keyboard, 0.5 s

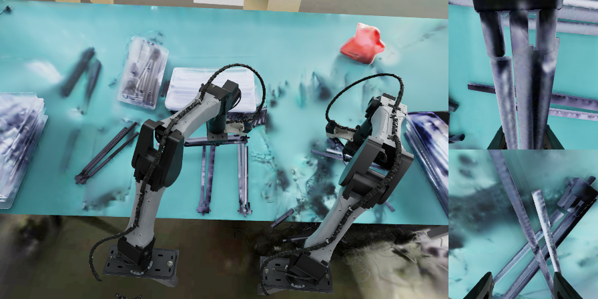R 457 782 472, 2 100 5, 56 -6 82, 59. L -7 779 518, -1 100 10, 9 10 -99, 34. Camera 869, 2 85 52, 100 -3 0

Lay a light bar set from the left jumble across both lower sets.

R> d44 f4 w6 q8 L> d43 f12 s3 k1 e4 x34
